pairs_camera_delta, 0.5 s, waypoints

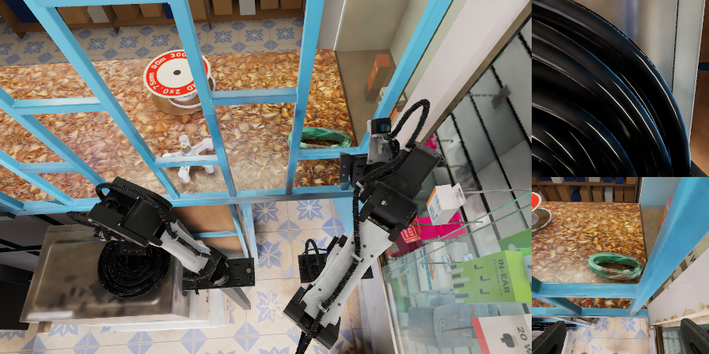R 226 -52 695, -5 -49 87, 100 -8 1, 94. L -422 206 993, -24 39 89, -4 -92 39, 75. Camera 933, -2 -46 -89

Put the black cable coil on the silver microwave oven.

R: position x=+0 y=+0 z=+0 | L: position x=+16 y=+25 z=+3 rotation rx=-5.2 ry=+2.4 rz=-3.3 grip=+14
